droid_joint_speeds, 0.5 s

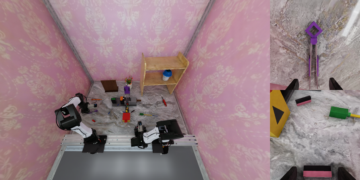R joints 97 91 25 -21 54 87, 109 -98 21, 78 14 -61, 16 -99 -2, 62. L joints 28 97 63 -53 -1 101, 264 448 55, 2 3 -100, -96 -29 -3, 48. Camera -111 -54 898, 62 0 -79, 0 -100 0

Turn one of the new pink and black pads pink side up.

[0.00, 0.00, 0.00, 0.00, 0.00, 0.00, 0.32, -0.08, -0.10, -0.18, 0.20, -0.18, -0.68, 0.49]
